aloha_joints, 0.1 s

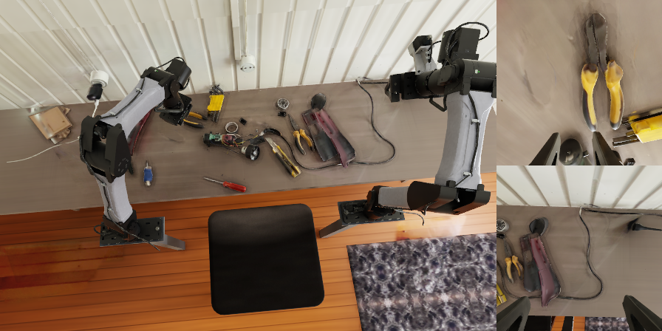R joints -12 76 99 -83 -6 -12, 278 -440 302, 48 1 -88, 2 -100 0, 92. L joints -28 117 98 -67 1 -86, 361 213 77, 5 -3 -100, 85 -53 5, 33. Camera -148 14 1011, 32 -2 -95, -8 -100 -1
[-0.485, 2.048, 1.708, -1.169, 0.012, -1.504, 0.36, -0.215, 1.333, 1.719, -1.457, -0.099, -0.211, 1.00]

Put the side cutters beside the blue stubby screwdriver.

[-0.501, 2.135, 1.806, -1.246, 0.017, -1.620, 0.35, -0.215, 1.333, 1.719, -1.457, -0.099, -0.211, 1.00]
